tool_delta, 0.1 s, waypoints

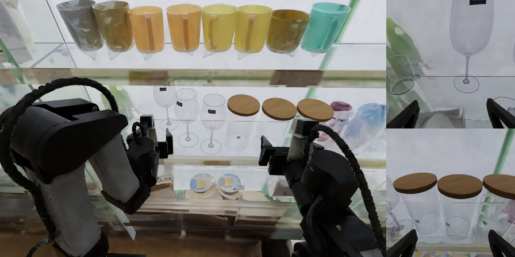R 223 381 347, 3 13 99, 100 1 -3, 92. L -135 451 453, -6 10 99, 100 5 5, 88. Camera 513, -1 69 72, 100 1 0

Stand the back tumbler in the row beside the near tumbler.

R500500500500499499501 L509479512525506492499
